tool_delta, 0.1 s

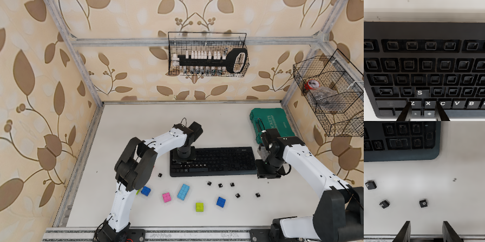R 336 802 342, -1 100 -1, 100 1 -1, 36. L 1 865 447, 0 100 4, 100 0 4, 26. Camera 905, -1 78 63, 100 1 0

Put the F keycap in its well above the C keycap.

R500500500500500500501 L502500497500502500499
